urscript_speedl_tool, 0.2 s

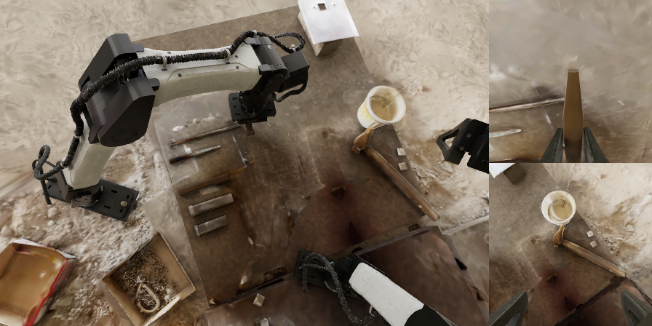R 432 397 136, 15 89 44, 95 0 -32, 93. L 81 644 281, 1 100 2, 98 -1 17, 20. Camera 701, 11 96 25, 99 -11 0

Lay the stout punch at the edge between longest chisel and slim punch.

speedl(in_tool([0.000, 0.000, 0.000, 0.00, 0.00, 0.00]), a=5) # right
rq_move(0) # right
speedl(in_tool([-0.126, -0.124, -0.024, -0.10, 0.09, 1.69]), a=5) # left
rq_move(255) # left
